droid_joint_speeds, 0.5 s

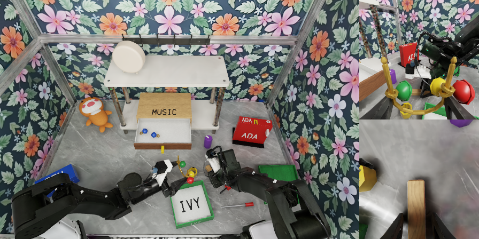R joints 17 80 28 -8 -6 -9, 277 -205 16, 44 23 -87, 47 -88 0, 39. L joints -58 90 24 66 2 0, 211 -54 187, 48 -88 -1, -88 -48 0, 68. Camera -130 -44 883, 64 -1 -76, 0 -100 1

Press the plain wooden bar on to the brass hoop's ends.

[0.00, 0.00, 0.00, 0.00, 0.00, 0.01, 1.00, 0.00, 0.00, 0.00, 0.00, 0.00, 0.00, 0.39]
